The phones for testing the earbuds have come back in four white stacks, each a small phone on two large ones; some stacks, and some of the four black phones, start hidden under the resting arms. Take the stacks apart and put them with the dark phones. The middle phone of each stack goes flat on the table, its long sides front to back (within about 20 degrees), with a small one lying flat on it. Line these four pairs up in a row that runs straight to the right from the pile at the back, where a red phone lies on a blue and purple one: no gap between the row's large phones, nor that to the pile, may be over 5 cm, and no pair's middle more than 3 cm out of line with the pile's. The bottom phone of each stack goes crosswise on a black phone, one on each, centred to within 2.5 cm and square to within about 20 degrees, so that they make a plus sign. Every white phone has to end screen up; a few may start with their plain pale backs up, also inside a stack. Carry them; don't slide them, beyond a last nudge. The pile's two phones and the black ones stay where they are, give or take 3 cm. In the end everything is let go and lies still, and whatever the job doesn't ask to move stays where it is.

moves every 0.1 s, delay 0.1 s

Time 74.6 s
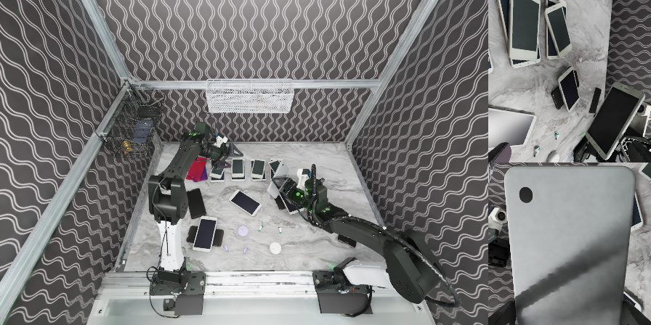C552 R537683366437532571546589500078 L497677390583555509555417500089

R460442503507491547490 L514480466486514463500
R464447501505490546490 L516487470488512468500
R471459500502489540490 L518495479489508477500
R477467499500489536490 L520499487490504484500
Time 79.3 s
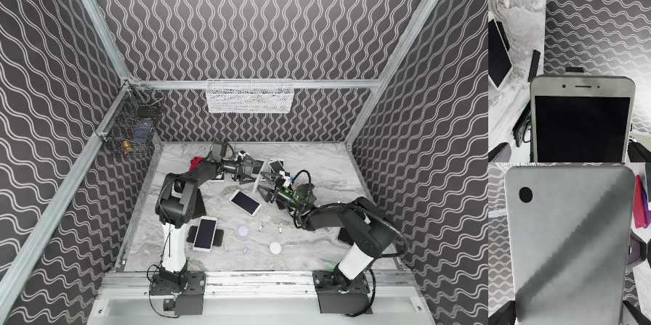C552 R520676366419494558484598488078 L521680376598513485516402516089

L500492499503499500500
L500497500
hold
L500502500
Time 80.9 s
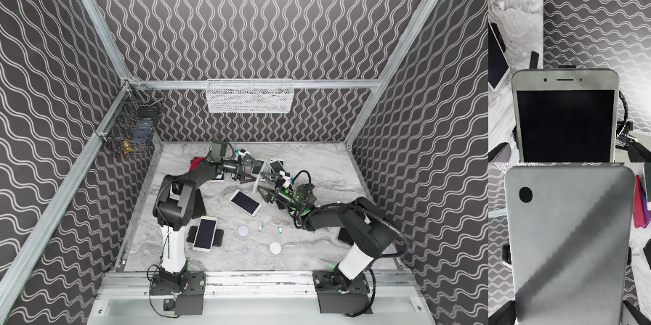C552 R520677366419494558484598487078 L521678375598514486516402513089

L508503498499502500500
L505503500
L502503502
L501503504499500500460
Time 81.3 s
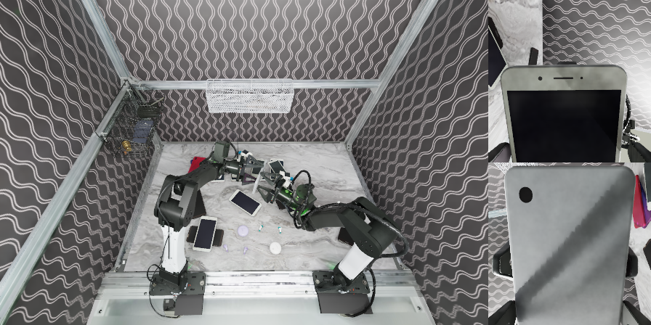C552 R520677366419494558484598487078 L524678373598514483516402512089

L501503504499500500460
L501502503500500500460
L501502503500500500460
L501502503500500500460
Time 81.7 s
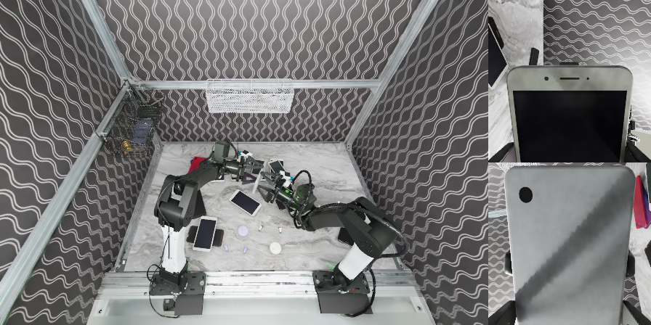C552 R520676366419493558484598488078 L524678373598514484516402513079

L501502503
L501502503
L500501503
L500501502
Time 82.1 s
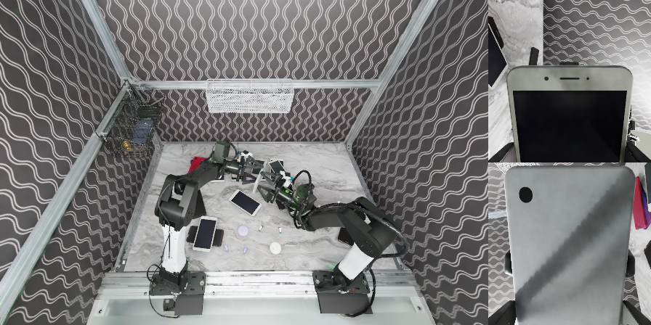C552 R520676366419494558484598488078 L524678374598514483516402513079

L500500502
L499500502
L499500502
hold
R500500500500500499514
R500500500500500499512
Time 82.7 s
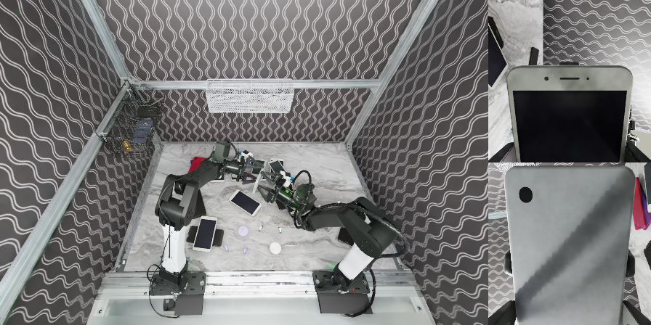C552 R520676366419494559484598488078 L524678374598514483516402513079

R500500500500500499511
L500498499
R500502501 L500497498
R500502501 L500497498
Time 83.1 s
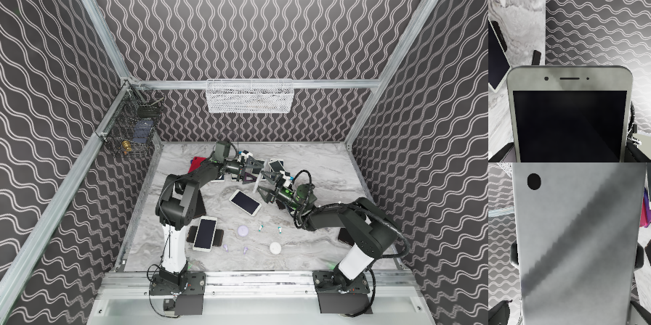C552 R520676366418494557484598488089 L524679375598515484517402513079

R505499499501501498500 L497492499502502497490
R510497497503502497500 L494486500504503496490
R510508495503502487500 L485484500506503496490
R510521496503502477500 L476485499507502496490
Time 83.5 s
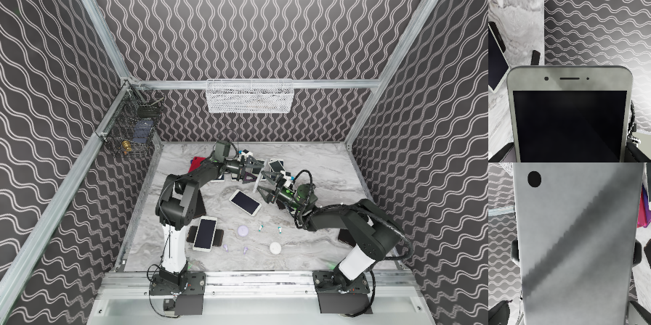C552 R521675365418494558486598489089 L524678375598515484516402510079

R507534498503502469500 L457495498517497502490
R505546498502501463500 L444501496526492507490
R501550500501499461500 L437504492535490514490
R499546501502498460500 L434506488540489520490
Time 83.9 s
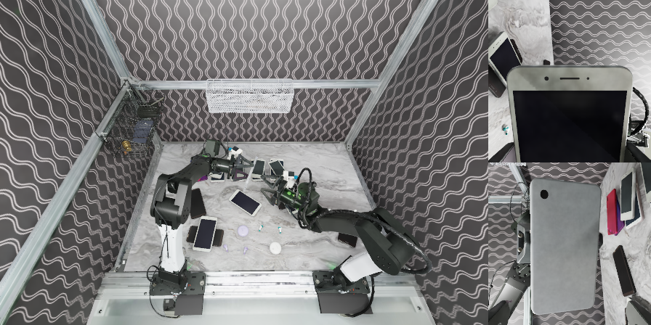C552 R523680363419512558511599495089 L511679378598520493520402496079

R497539501505495461500 L437515485540493526490
R496536497506492460500 L438526485538496531490
R496535496506489460500 L440534485534501535490
R496534496506487459500 L439538484531505538490
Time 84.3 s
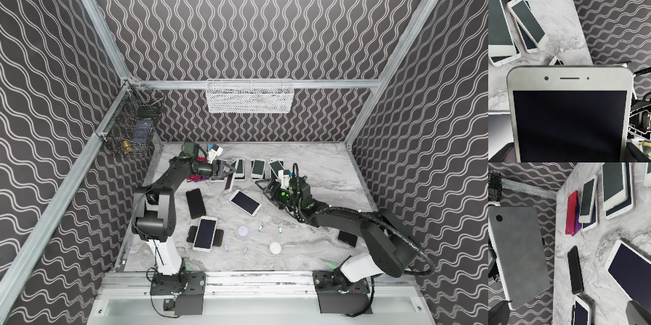C552 R521689363425536555545589503089 L490682377589542516545418463079

R495537496505485458500 L440539482528511541490
R495542495504483457500 L441540481525515543490
R496547493502480456500 L443540479520520544490
R497547492501478456500 L444539478517524544490
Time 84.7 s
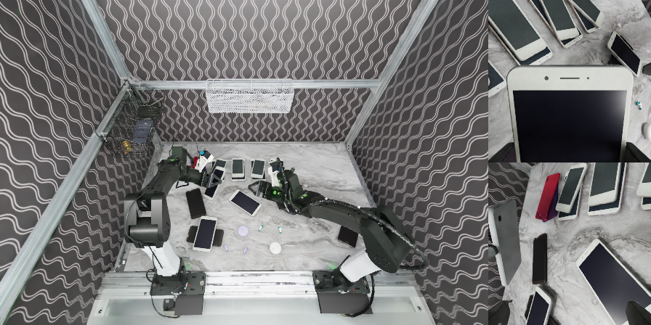C552 R517693363433557548572567520089 L472694375569568525566454441079

R498544492500475458500 L446541478512528543490
R498543491499473458500 L448543478508531542490
R500543490498471459500 L456547479502531537490
R501542489497470460500 L463554480497531534490
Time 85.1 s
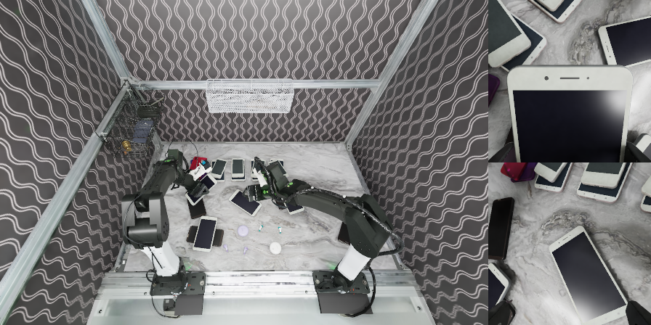C552 R513700364447577537583537542089 L458704372543587523559492420079

R502541488495469462500 L474552479493524525490
R502539489494469464500 L483544478491518519490
R500536491494471469500 L491527482493511511490
R500534492494474473500 L496515486496507507490
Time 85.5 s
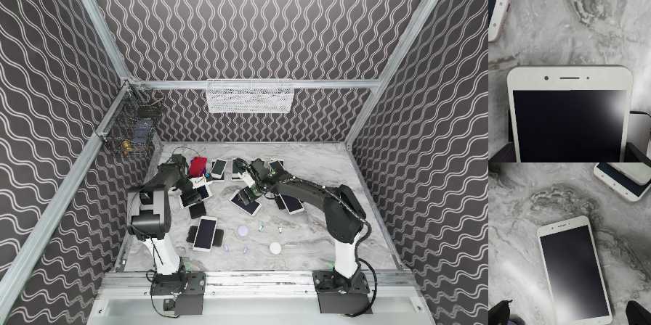C552 R508707365464590525574511567089 L450716369526596512540501408079

R504531491493481478500 L497510488496503504490
R507528490493487482500 L498509488496501503490
R510524488493493487500 L499508487496500502490
R510520488494496490500 L499508487496500502490
